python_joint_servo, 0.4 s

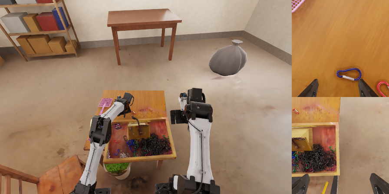R joints -13 76 97 -83 -6 -11, 273 -278 302, 48 0 -88, -2 -100 -1, 95. L joints -20 145 126 -50 -21 -38, 555 87 22, 43 22 -87, 37 -93 -6, 64. Camera -114 -64 876, 70 -4 -72, -7 -100 0
right.servo_j([-0.235, 1.322, 1.687, -1.449, -0.106, -0.193])
right.gripper.move(0.095)
left.servo_j([-0.355, 2.538, 2.194, -0.867, -0.370, -0.662])
left.gripper.move(0.064)

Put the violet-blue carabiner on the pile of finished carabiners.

left.servo_j([-0.364, 2.553, 2.223, -0.834, -0.388, -0.667])
